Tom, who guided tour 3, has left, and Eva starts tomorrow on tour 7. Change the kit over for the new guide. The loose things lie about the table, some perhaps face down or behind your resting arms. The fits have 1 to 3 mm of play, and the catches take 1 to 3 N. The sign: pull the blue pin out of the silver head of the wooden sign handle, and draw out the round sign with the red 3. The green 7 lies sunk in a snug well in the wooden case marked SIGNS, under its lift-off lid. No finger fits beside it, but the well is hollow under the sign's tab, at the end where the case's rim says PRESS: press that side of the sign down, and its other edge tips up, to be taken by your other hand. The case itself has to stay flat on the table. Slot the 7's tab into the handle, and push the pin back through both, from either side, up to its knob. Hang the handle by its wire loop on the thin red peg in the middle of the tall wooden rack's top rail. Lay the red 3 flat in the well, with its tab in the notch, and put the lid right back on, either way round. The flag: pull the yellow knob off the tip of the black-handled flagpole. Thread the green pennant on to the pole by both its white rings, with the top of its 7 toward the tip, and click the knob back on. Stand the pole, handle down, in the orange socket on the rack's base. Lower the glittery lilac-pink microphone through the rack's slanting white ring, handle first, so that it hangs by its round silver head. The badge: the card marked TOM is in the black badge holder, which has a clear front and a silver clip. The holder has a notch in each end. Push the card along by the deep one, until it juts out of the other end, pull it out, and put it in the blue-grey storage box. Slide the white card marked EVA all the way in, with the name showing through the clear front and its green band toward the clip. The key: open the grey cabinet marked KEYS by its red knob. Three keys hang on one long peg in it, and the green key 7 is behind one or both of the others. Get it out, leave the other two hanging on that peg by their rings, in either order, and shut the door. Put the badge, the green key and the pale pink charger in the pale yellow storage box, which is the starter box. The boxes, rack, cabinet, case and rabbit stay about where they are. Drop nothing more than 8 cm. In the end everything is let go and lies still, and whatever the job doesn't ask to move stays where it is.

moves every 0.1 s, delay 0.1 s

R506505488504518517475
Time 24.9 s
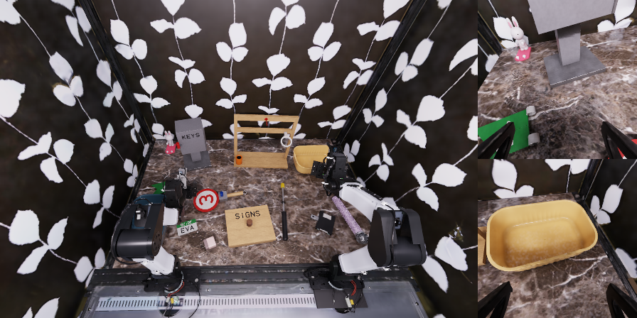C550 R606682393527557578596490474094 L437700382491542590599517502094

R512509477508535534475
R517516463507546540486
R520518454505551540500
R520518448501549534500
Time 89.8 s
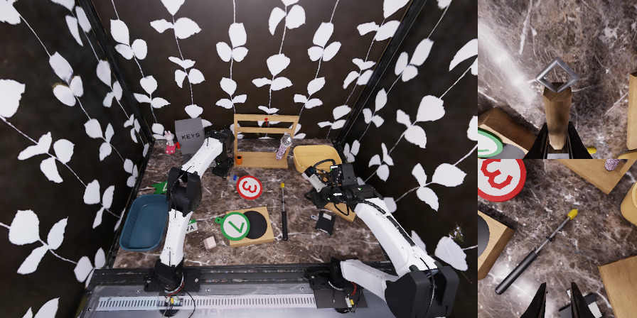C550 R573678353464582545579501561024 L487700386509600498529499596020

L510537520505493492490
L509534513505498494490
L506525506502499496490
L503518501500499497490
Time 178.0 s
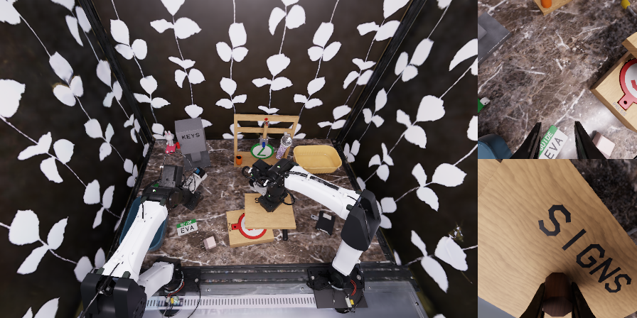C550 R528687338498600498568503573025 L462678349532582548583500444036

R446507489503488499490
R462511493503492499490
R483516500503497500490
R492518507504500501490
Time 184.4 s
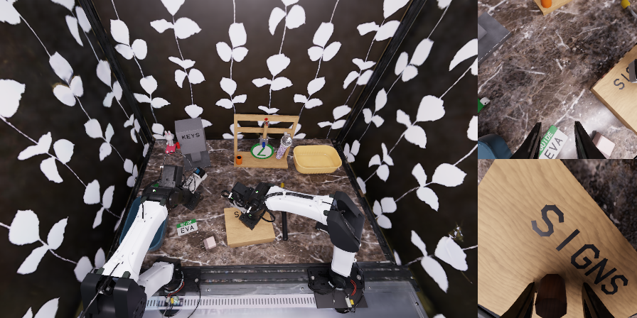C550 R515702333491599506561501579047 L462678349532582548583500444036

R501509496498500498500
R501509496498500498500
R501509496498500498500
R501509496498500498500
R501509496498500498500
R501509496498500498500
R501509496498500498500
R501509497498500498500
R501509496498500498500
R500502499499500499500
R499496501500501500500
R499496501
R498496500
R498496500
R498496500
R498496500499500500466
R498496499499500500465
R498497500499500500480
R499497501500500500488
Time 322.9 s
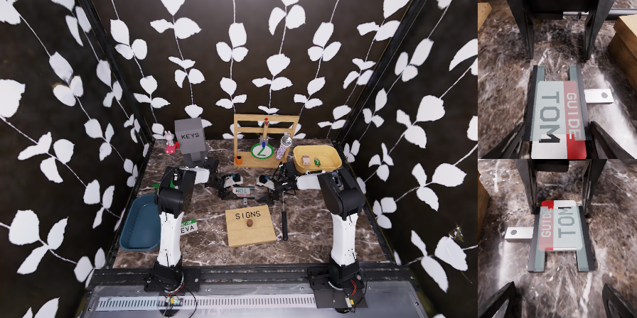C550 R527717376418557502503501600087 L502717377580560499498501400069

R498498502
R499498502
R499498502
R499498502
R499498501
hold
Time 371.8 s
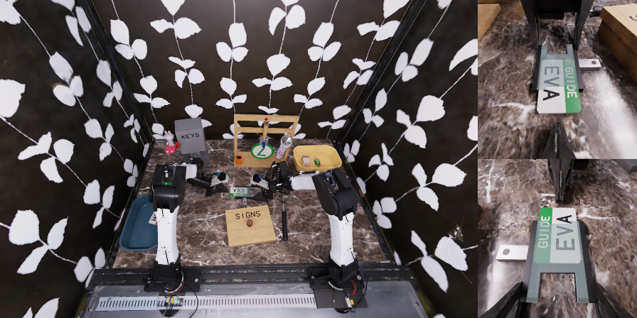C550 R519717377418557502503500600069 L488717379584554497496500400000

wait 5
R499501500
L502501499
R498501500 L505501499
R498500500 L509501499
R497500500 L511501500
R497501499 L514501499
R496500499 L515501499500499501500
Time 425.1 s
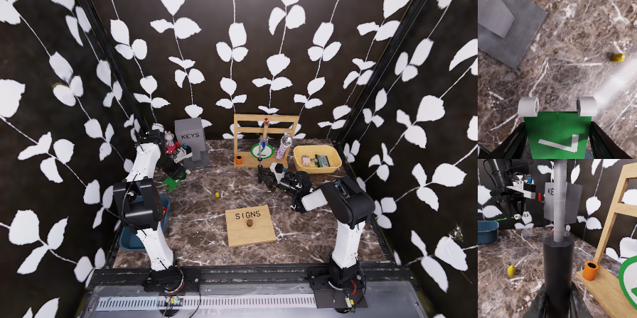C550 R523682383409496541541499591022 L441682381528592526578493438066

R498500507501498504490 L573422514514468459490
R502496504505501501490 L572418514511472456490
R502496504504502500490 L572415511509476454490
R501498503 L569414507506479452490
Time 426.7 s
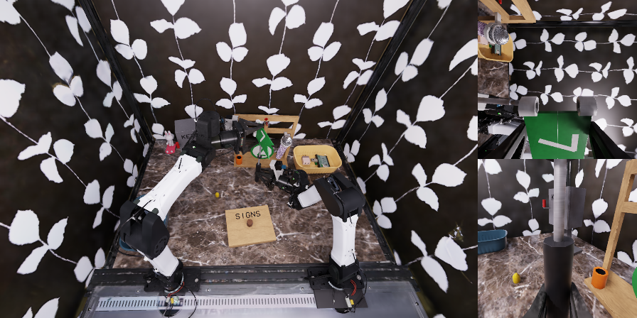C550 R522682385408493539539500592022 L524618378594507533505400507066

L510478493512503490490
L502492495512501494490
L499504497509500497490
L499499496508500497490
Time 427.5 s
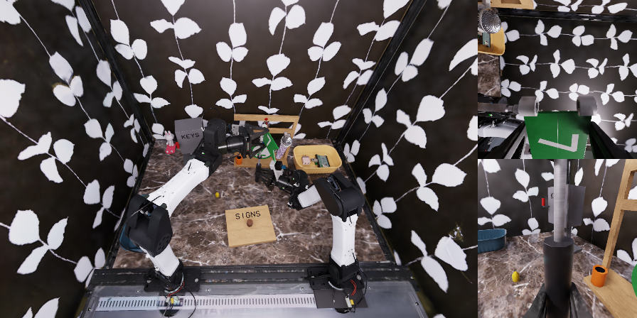C550 R523683385408493539539500592022 L527623378595503531502400506066

L498484495507500498490
L498484495507500498490
L498483495507500497490
L498484495507500497490
L498484495507500497490
L499485495506500498490
L499486496505500498490
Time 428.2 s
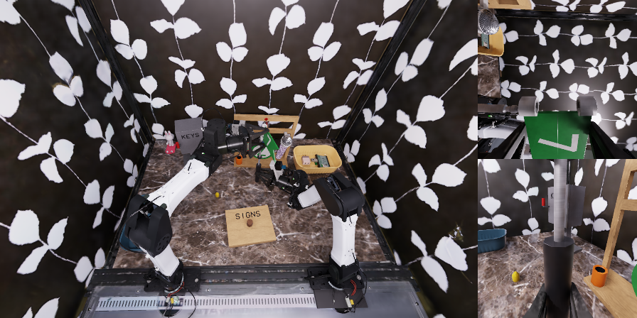C550 R523683385408493539539500592022 L527622378595502531501400503066

L499489497503500498490
L499493499
L499497501
hold
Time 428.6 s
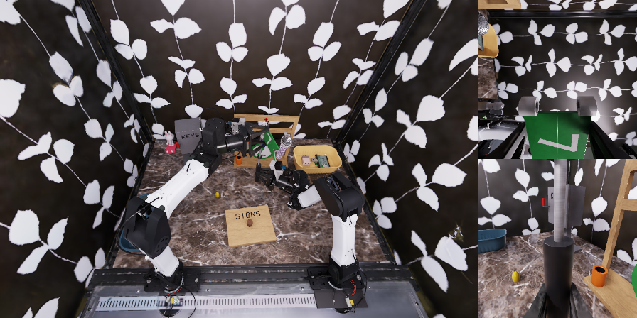C550 R523683385408493539539500592022 L527619377595499531499400499066

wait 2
L498504502
L496508503
L496508503
L498509502
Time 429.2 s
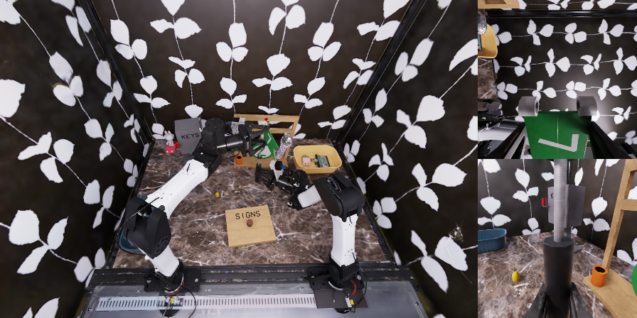C550 R523683385408493539539500592022 L527620376595499530499400499066

L498506502
L498505502
L498506502
L497506503
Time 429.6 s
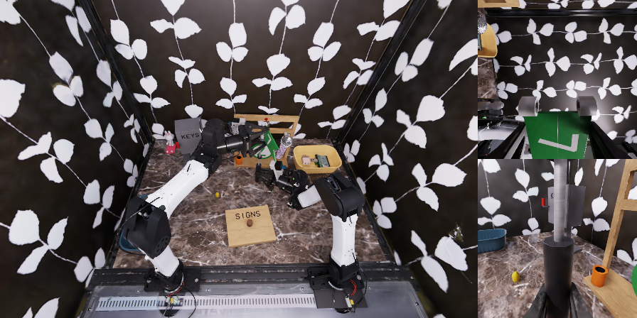C550 R523683385408493539539500592022 L527620376595498530499400499066

L498506502
L499504502
L500503501
hold
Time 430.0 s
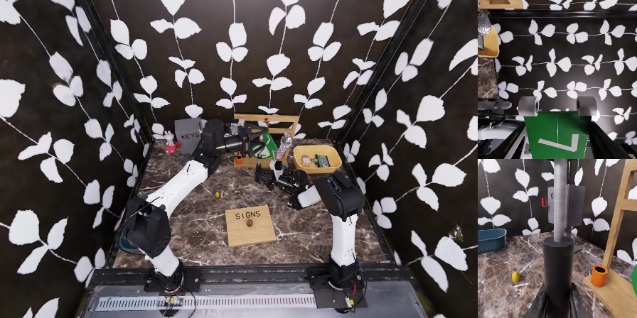C550 R523683385408493539539500592022 L527621377595499530499400500066

hold
L498502502
L497503503
L497503503
L499502502
hold
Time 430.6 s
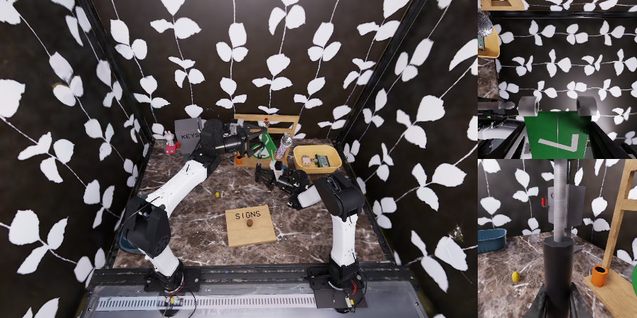C550 R523683385408493539539500592022 L526621377595499531499400500066

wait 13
L500504501
L500507501
L501510500
L501513500
L501513500
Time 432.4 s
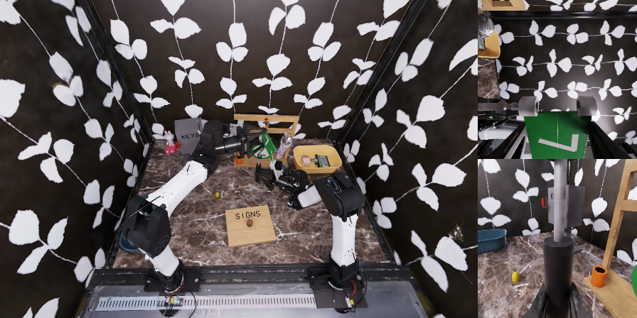C550 R523682385408493539539500592022 L526623377595499530499400500066

L501511501
L500509501
L500508501
L500507501
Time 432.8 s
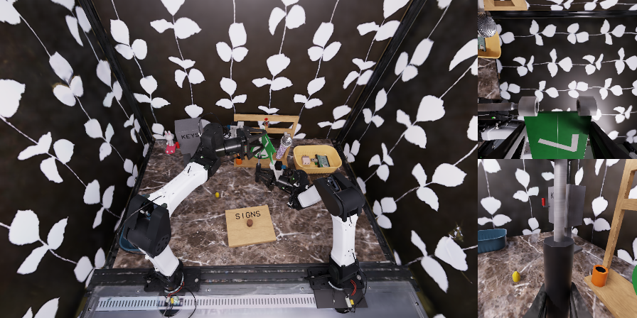C550 R523683385408493539539500592022 L526624377595498530498400498066

L500507501
L500507501
L500507501
L501507501
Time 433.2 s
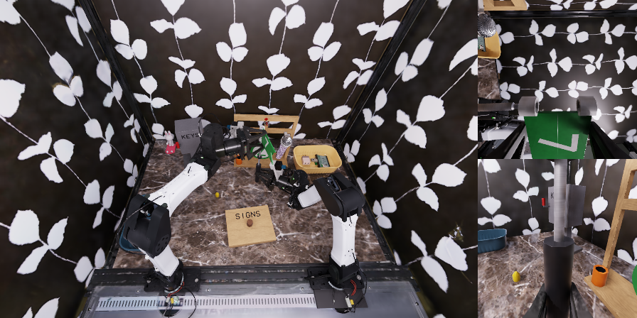C550 R523683385408493539539500592022 L526625377595498530498400498066

L500506501
L500505502
hold
hold
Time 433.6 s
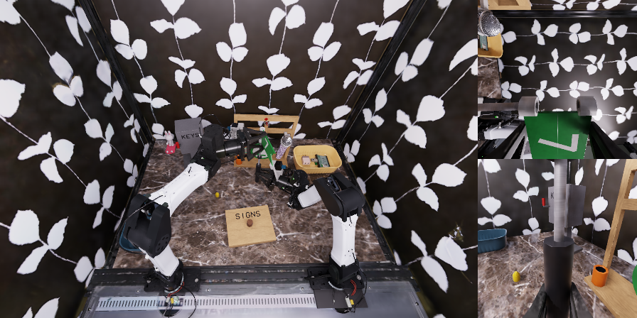C550 R523683385408493539539500592022 L526627377595499530499400500066

hold
hold
L500498500
L500498500
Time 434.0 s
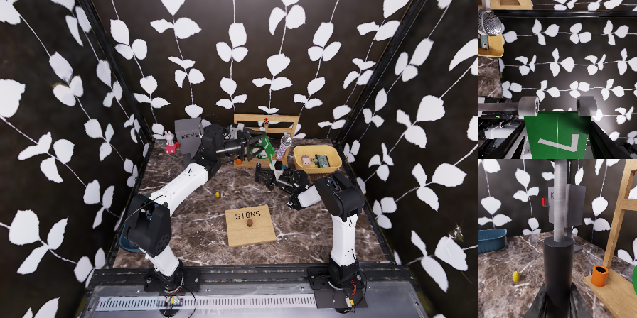C550 R523683385408493539539500592022 L526627377595499530499400500066

L500497500
L500497500
L500497500
L500497500
L500497500
L499498500
L500497500
L500497500
L500497500
L499498500
L499498500
hold
L499501500500500500490
L498505500498500499490
L497508500497500499490
L497512499496501499490
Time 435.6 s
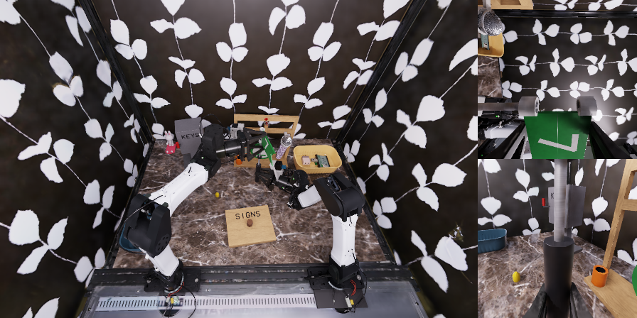C550 R523682385408493539539500592022 L526627377595499530499400501066

L497517499497501499490
L498520499
L498520500
L498518500
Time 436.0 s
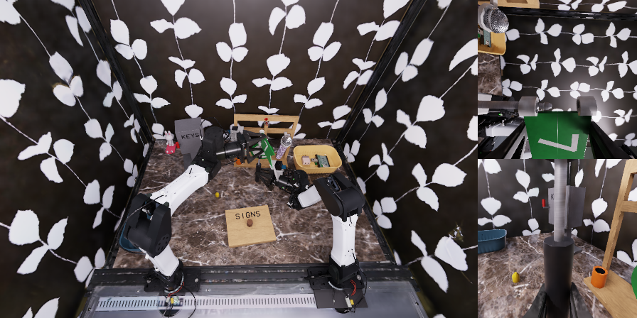C550 R523682385408493539539499592022 L526630377595500530498400504066

R500502500 L498519500
L499521501
R500502500 L499520501
R500502500 L499519501
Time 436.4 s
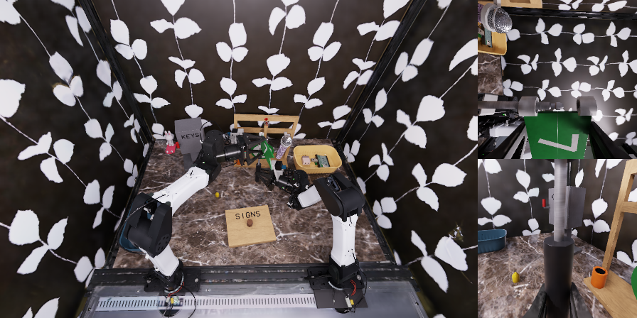C550 R523682385408493539539499592022 L526633377595499530498400504066

R500502500 L499518500
L499517500501500499490
L499519500
L500521500
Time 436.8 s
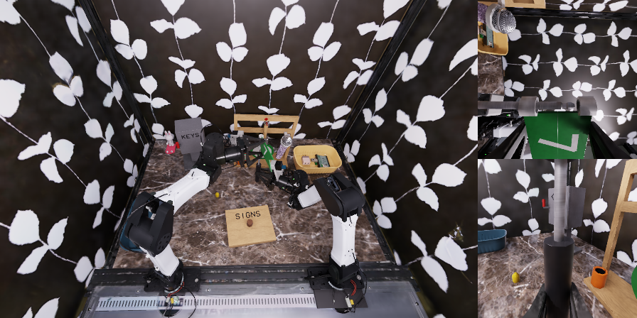C550 R523682385408493539539499592022 L526636377595498530497400502066

L500522500
L500521500500500499490
L500519500
L500515500
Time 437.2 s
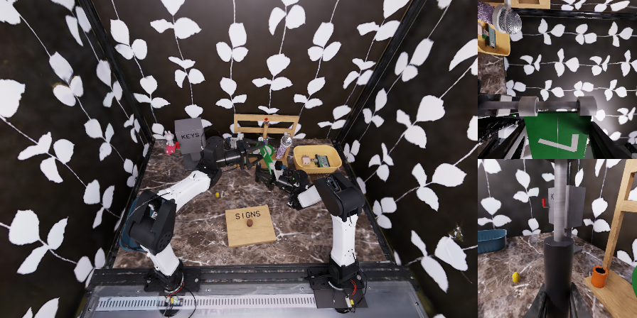C550 R523682385408493539539500592022 L526640377595498530497400503066

L500510500
L500508499
L500507499
L500507499
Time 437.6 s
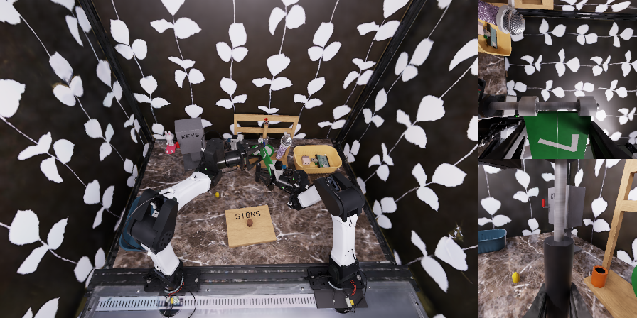C550 R523682385408493539539500592022 L526641377595497530496400502066

L500506500
L500505500
L500503500
hold
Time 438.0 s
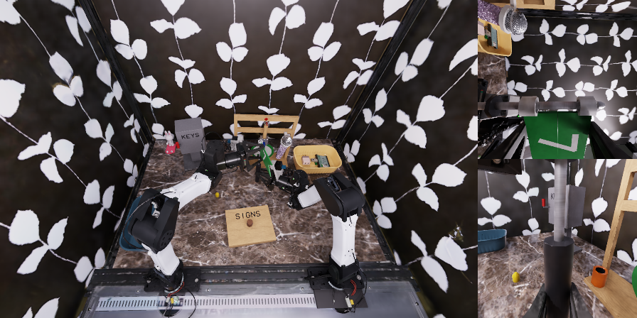C550 R523682385408493539539500592022 L526642377595497530496400502066

hold
hold
L500500499499501500527
L500500499499501500527
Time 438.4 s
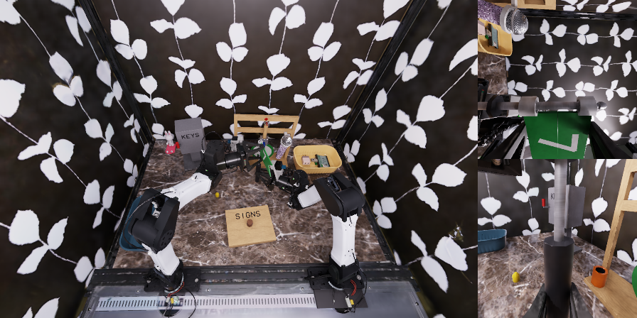C550 R523682385408493539539500592022 L526642377595497530496400502073

L500500500499501500518
hold
hold
hold
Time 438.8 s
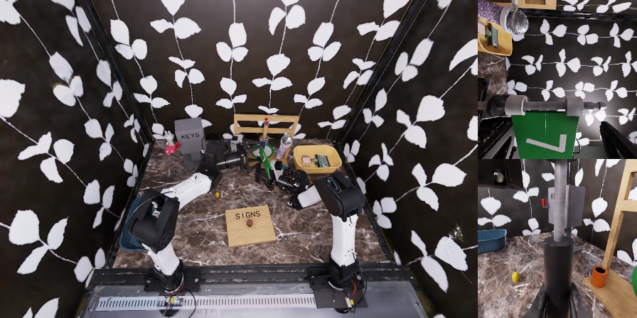C550 R523682385408493539539500592022 L526643377595497530496400503092

hold
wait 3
L500501500
L501503500
L501508500502499499500
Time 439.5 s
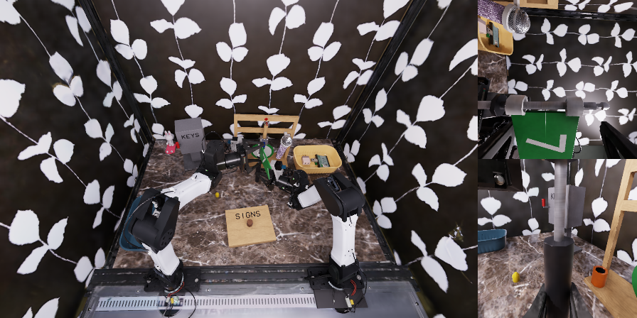C550 R523682385408493539539500592022 L526643377595498530497400504092

L501512500503499498500
L501511499503499498500
L501507499
hold
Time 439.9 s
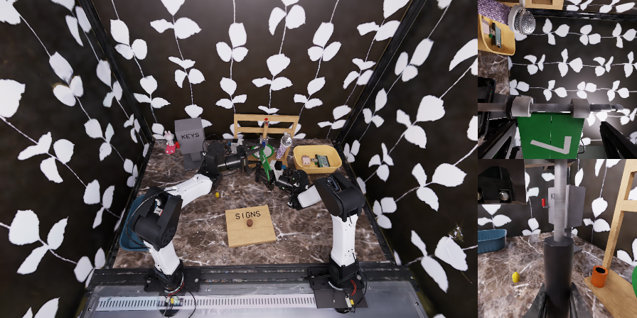C550 R523682385408493539539500592022 L526647378595497530496400504092

L500499498
hold
hold
hold
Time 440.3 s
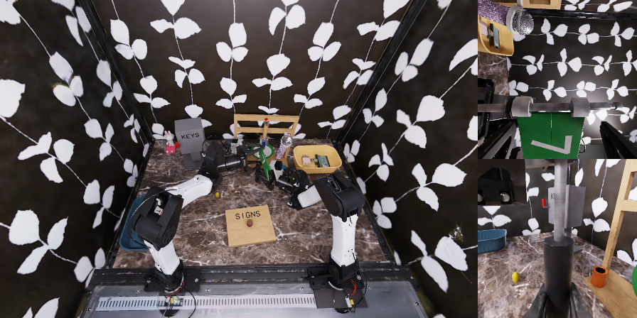C550 R523682385408493539539500592022 L526647377595496530495400502092

hold
hold
hold
hold
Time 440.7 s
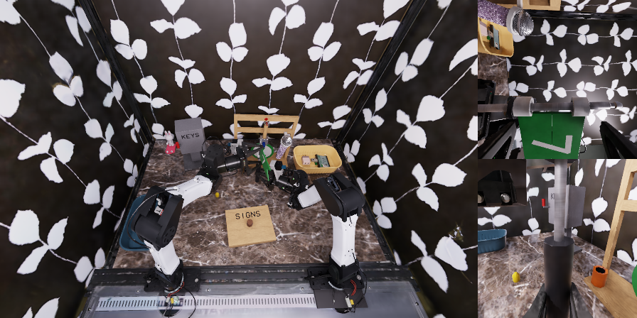C550 R523682385408493539539500592022 L526647378595495530495400501092

hold
L494500498
L489501496
L485501494
L482496493
